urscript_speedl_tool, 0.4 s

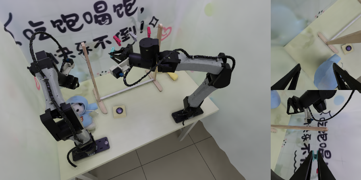R -100 454 518, -92 12 38, -10 -99 8, 15. L -349 638 502, 9 90 42, 97 2 -25, 79. Camera 878, 0 81 58, 100 0 0

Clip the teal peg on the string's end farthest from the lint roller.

speedl(in_tool([0.001, 0.003, 0.006, -0.01, 0.02, -0.01]), a=5) # right
rq_move(230) # right
speedl(in_tool([0.000, 0.000, 0.000, 0.00, 0.00, 0.00]), a=5) # left
rq_move(36) # left
